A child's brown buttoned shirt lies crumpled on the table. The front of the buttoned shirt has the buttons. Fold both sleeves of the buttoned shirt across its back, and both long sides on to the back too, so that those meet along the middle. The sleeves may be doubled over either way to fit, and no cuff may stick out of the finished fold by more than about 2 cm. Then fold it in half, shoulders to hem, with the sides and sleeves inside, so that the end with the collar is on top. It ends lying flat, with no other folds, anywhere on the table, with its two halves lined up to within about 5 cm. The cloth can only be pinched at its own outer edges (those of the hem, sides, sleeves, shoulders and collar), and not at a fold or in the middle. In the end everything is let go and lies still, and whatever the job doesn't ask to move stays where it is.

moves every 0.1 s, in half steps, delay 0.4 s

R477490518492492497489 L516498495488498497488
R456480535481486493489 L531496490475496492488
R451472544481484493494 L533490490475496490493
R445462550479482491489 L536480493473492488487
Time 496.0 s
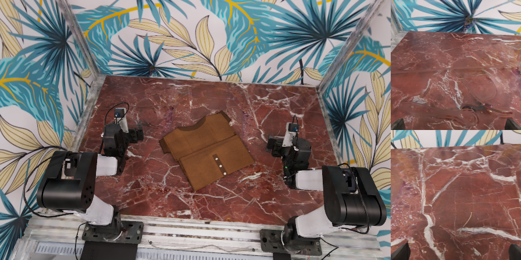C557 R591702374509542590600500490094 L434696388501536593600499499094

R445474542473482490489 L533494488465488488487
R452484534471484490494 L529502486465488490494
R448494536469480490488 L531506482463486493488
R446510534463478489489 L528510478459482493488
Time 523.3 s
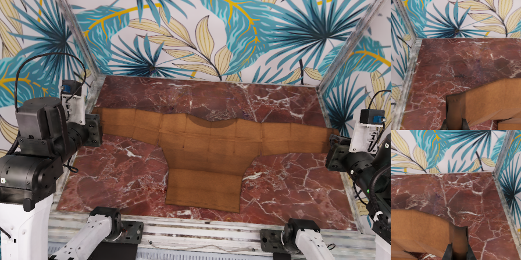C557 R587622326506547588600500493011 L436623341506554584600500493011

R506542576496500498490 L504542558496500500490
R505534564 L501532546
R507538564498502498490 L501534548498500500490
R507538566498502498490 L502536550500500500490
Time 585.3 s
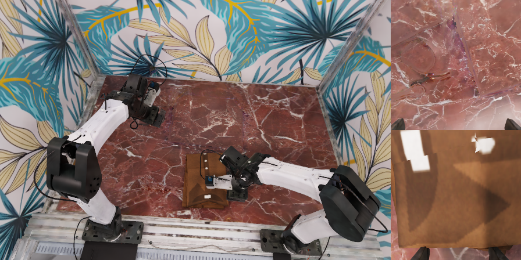C557 R537714321483599500509501600059 L460685386520588543591499460093

R545358511501494542514
R524400494500488530507
R503442480497484520500
R486476471497482512500
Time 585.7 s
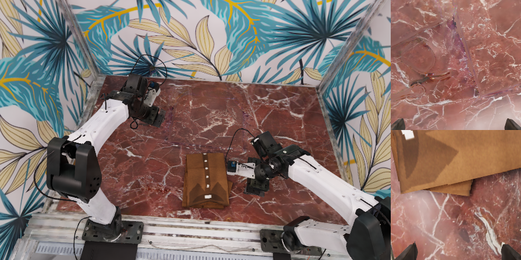C557 R550697326469595506519499598083 L460685386520588543591499460093

R487482481499488508500
R489482491500492506500
R491484493502494506500
R494484496502496504500
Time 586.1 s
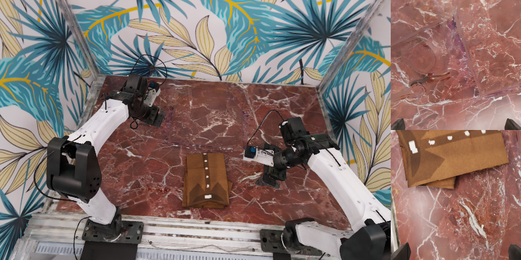C557 R556685329457590508520501598093 L460685386520588543591499460093

R494486500
R496488502
R498494502
hold
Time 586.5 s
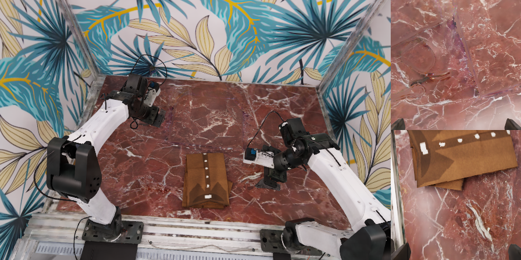C557 R555684327455589505516503599093 L460685386520588543591499460093

hold
hold
R496508502494516500491
R490514503488530499491
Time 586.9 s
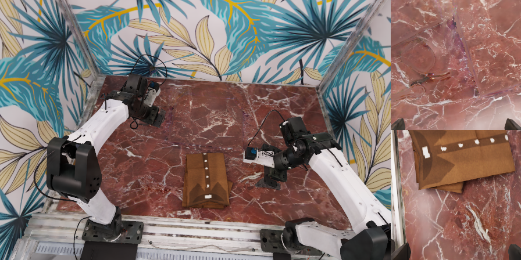C557 R554682327454589505515502599093 L460685386520588543591499460093

R486522503482542499486
R488530503478552498491
R492540505476558496486
R495542508475560494490
R495540512477560494486
R495538514480562495491
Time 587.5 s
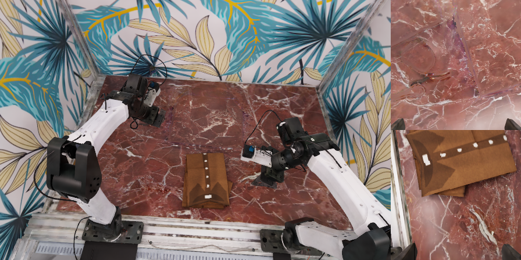C557 R551682326453588505525507597079 L460685386520588543591499460093

R495540514480562495486
R495542514479562493490
R495538514482562495485
R495540516482562495490
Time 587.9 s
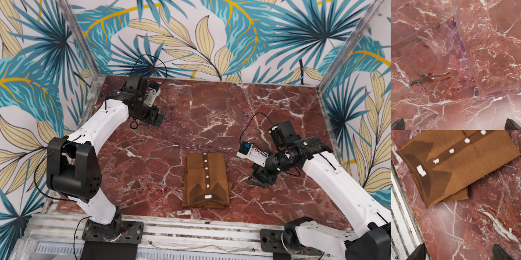C557 R548686325455589506547519586061 L460685386520588543591499460093

R495542516482564495487
R495540518484564495492
R493540519484564495488
R495542518484564495492
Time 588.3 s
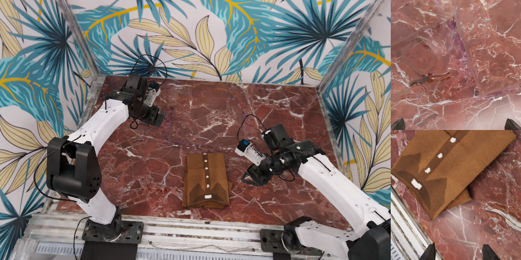C557 R546689325456590507567527569042 L460685386520588543591499460093

R493544521484564497488
R495544520484564497492
R493542521486564497495
R493540521488564499500
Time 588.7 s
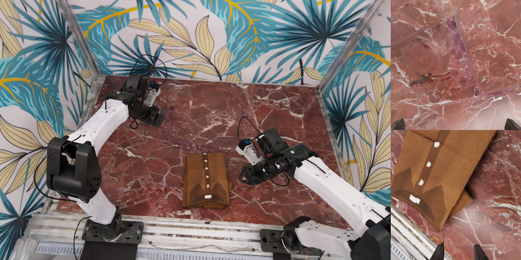C557 R543692325459591509583533546027 L460685386520588543591499460093

R497534520494548498500
R499532520494546498500
R499530520494544498500
R497532518494542496500
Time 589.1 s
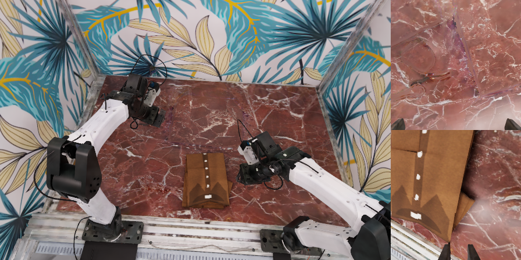C557 R541696325461591511591537519017 L460685386520588543591499460093

R499534516494542496500
R499534516496544496500
R499534516496544496500
R503530518498534496500
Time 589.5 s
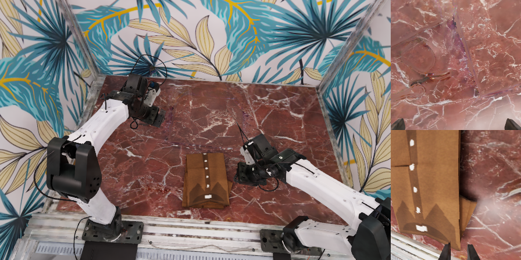C557 R539698325462591513592539499016 L460685386520588543591499460093

R507524520502524496500
R509520517504516496500
R511520515506512494500
R511520515506510494500
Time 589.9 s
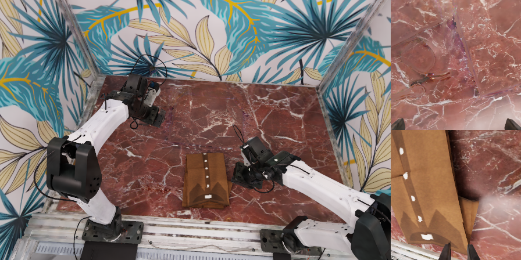C557 R537701325463592514590539482016 L460685386520588543591499460093

R511520513506508494500
R509516511504506494500
R507510510
R503504508
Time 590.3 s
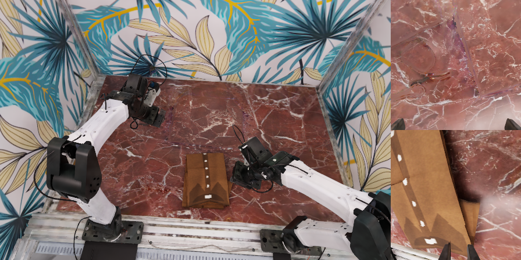C557 R536701326464592515589539476016 L460685386520588543591499460093

hold
hold
hold
hold
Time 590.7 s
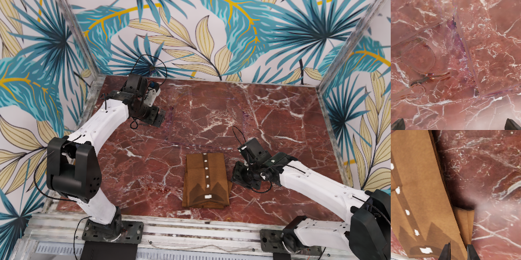C557 R537703327467593518589537474016 L460685386520588543591499460093

R502506498
R502512498
R504516498
R502518500
R500516502
R498516504
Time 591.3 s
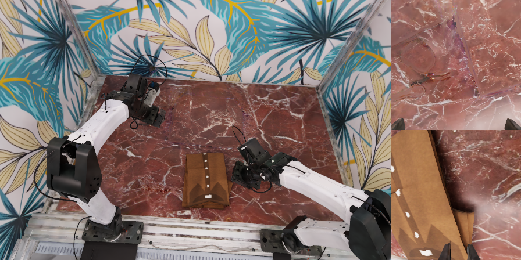C557 R538704327467593518589537474016 L460685386520588543591499460093

R498514504
R498514504
R500514506
R500514506
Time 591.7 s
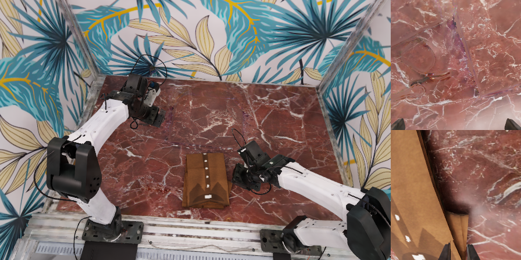C557 R538707327468593517589536473016 L460685386520588543591499460093

R498516504
R498510502
R494510502502496504500
R492510505502496504500
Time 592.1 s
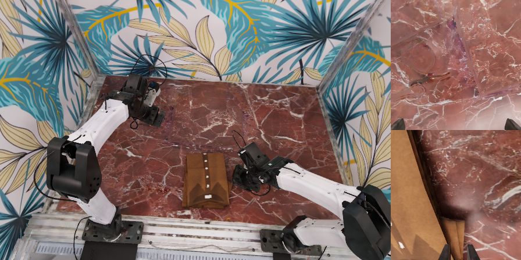C557 R539710327468593518589536472016 L460685386520588543591499460093

R490514505
R490514503
R490512503
R492510503
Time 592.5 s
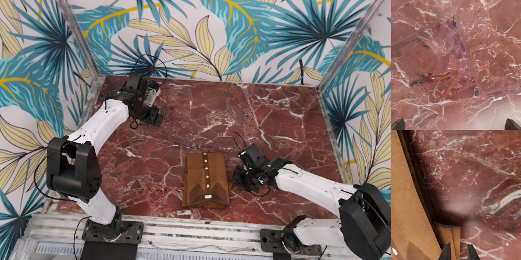C557 R539712327468593518589536472016 L460685386520588543591499460093

R492510503
R494510502
R494510500
R494508502
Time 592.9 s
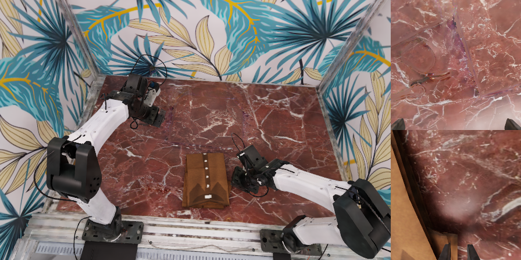C557 R539715327468593518589536472016 L460685386520588543591499460093

R498506500
R506504498
R508502495
R510498495
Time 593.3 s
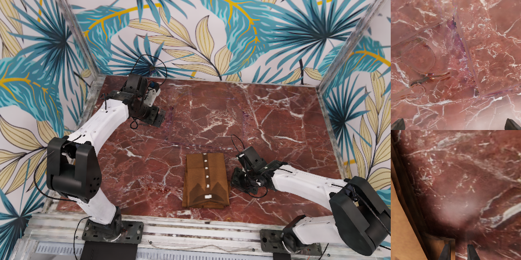C557 R539717327468593518589536473016 L460685386520588543591499460093

R500500500500500500500
R500500500
hold
hold
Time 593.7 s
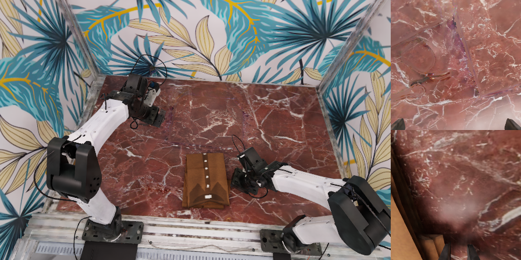C557 R539718327467593518589537473016 L460685386520588543591499460093

hold
R504462502
R506424502
R478406500497498490500
R448404500499494482500
R429436489492492471492
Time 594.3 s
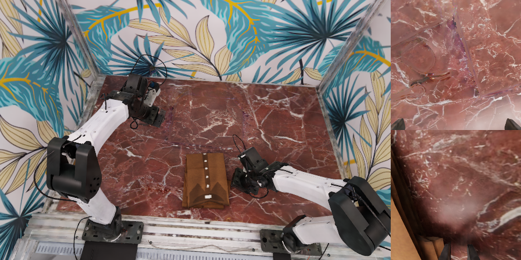C557 R540718327467593518589537472016 L460685386520588543591499460093

R432468479485496463492
R447484482485500461500
R447484486489502461500
R443478488491502461500
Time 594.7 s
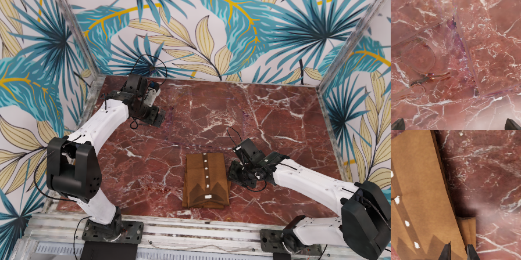C557 R533705329469593519591535476014 L460685386520588543591499460093

R441476490491500463500
R445486488491500461494
R449494486491500459494
R451500484493498458500
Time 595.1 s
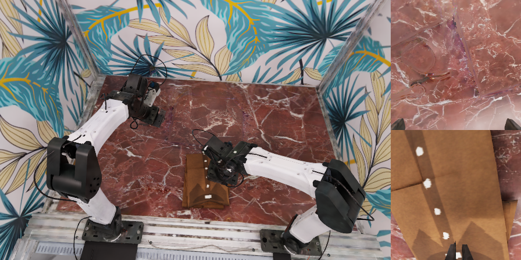C557 R519703328485598512596517479007 L460685386520588543591499460093

R451506482493496458500
R455508483493496458500
R455508485493496458500
R485504485493498464500
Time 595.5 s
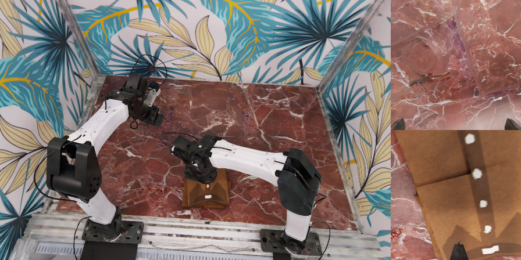C557 R503702328499600509598502482000 L460685386520588543591499460093

R501514482494498466500
R513522481494498466500
R511538487496498474500
R521554484496498478500
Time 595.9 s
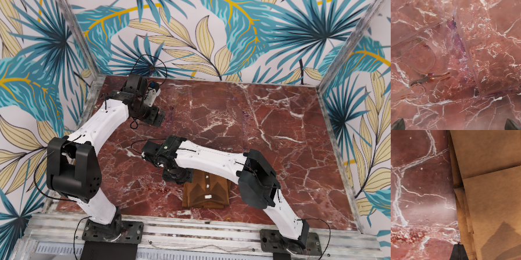C557 R488706328512599507598489485000 L460685386520588543591499460093

R545538483497500482500
R549522490499500488500
R552502494
R548476501
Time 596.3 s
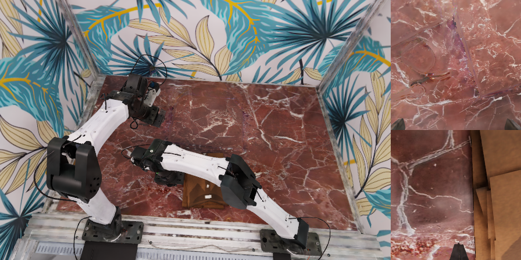C557 R485712327521598506597480486000 L460685386520588543591499460093

R550476500
R554474504
R539448507
R525420506
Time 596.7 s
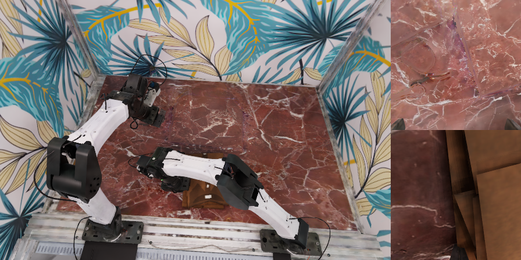C557 R492719324528596504595473487000 L460685386520588543591499460093

R532404506
R550394504
R582408502
R606434500500498494500
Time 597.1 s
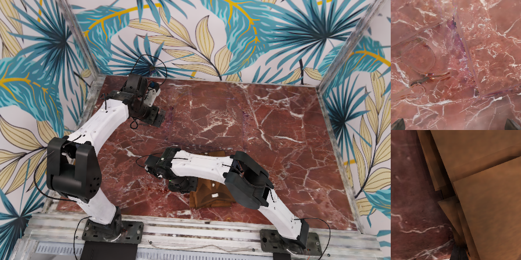C557 R497718324527596503596474486000 L460685386520588543591499460093

R620460497497498490500
R582474500500496494500
R570478503
R573478505504494502500
